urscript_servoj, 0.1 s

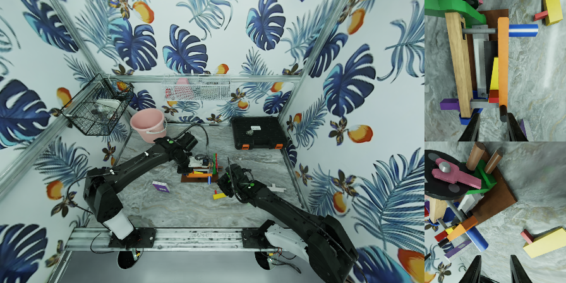R joints 36 67 35 -18 -10 80, 231 -100 98, 39 52 -76, -51 -57 -64, 34. L joints -33 103 90 -64 3 52, 293 51 149, 13 -18 -97, -99 0 -13, 31. Camera -56 -61 808, 63 0 -78, 0 -100 0
servoj([0.6238, 1.1741, 0.6064, -0.3147, -0.1804, 1.4000]) # right
rq_move(163) # right
servoj([-0.5812, 1.7963, 1.5793, -1.1151, 0.0597, 0.9042]) # left
rq_move(170) # left

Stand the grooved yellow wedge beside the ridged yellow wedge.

servoj([0.5798, 1.2663, 0.7037, -0.5400, -0.2400, 1.5235]) # right
rq_move(160) # right
servoj([-0.5776, 1.7973, 1.5841, -1.1346, 0.0620, 0.9084]) # left
rq_move(168) # left
